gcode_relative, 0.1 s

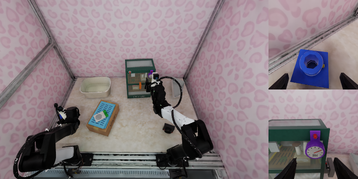R 445 -183 290, 100 8 0, 8 -100 0, 68. L 268 444 68, 50 70 -50, 81 -59 -1, 92. Camera -145 -62 880, 64 0 -77, 1 -100 0

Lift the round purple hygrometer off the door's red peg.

T1 G91 G1 X5.0 Y-0.5 Z0.2 A0.0 B0.0 C-0.7 S67.6
T2 G91 G1 X3.5 Y5.8 Z-4.3 A0.1 B-0.2 C-2.0 S92.4
